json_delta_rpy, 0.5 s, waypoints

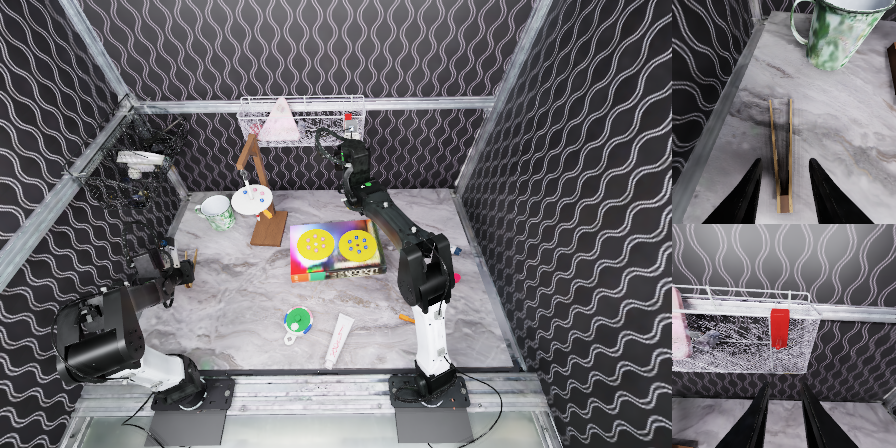R 602 -116 346, 100 0 -8, 0 -100 5, 33. L 352 426 61, 72 13 -68, 18 -98 0, 45. Camera -126 -70 867, 63 0 -78, -1 -100 -1

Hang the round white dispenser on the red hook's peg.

{"right": {"position": {"x": -98.3, "y": 45.6, "z": -24.1}, "rotation": {"roll": -21.2, "pitch": 8.6, "yaw": 23.4}, "grip": 0.55}, "left": {"position": {"x": 0.0, "y": -0.1, "z": 0.0}}}
